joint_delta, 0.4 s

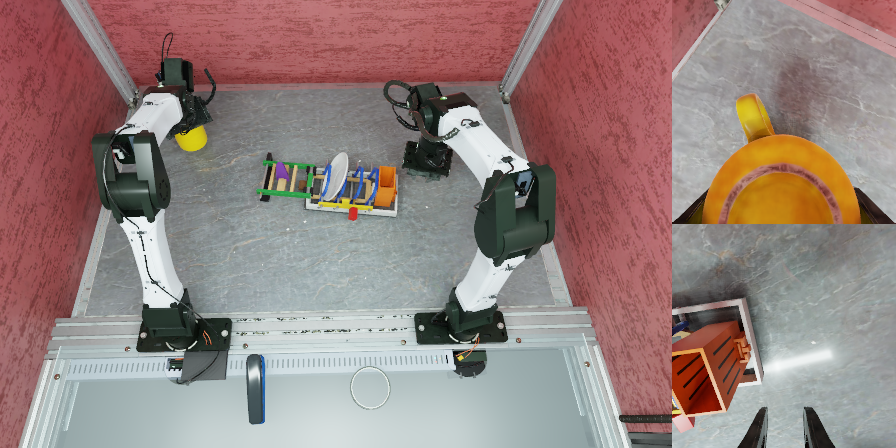R joints 13 98 82 -68 3 28, 327 -235 131, 10 -3 -100, -27 -96 0, 26. L joints 1 124 100 -35 -17 -25, 538 358 97, 49 30 -82, 51 -86 -1, 81. Camera -195 -17 917, 46 -2 -89, -3 -100 0

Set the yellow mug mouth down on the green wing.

L451453484475518525460
